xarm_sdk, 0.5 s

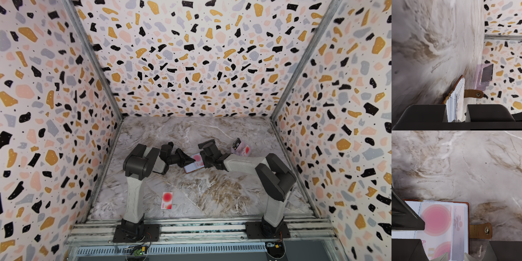R 351 -39 27, 62 26 -74, 40 -92 1, 23. L 368 38 21, 41 -85 -34, 16 -30 94, 2. Camera -133 61 883, 66 -4 -75, -3 -100 3
right.set_servo_cartesian([351.0, -39.0, 26.7, 179.2, -42.5, 24.3])
right.set_gripper_position(264)
left.set_servo_cartesian([368.5, 37.5, 20.6, 109.7, 0.8, 26.3])
left.set_gripper_position(22)

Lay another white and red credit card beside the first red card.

right.set_servo_cartesian([348.1, -40.9, 21.0, 179.4, -41.2, 24.4])
right.set_gripper_position(276)
left.set_servo_cartesian([356.1, 51.6, 30.7, 108.2, 0.5, 25.1])
left.set_gripper_position(0)
